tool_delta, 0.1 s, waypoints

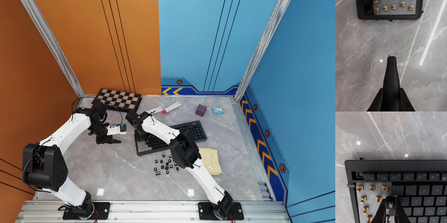R -127 845 492, -2 97 23, 97 -3 24, 14. L -296 764 430, 17 98 6, 23 2 -97, 23. Camera 885, 0 77 64, 100 0 0

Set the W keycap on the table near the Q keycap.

R508500471503505502493 L501500501500500500477
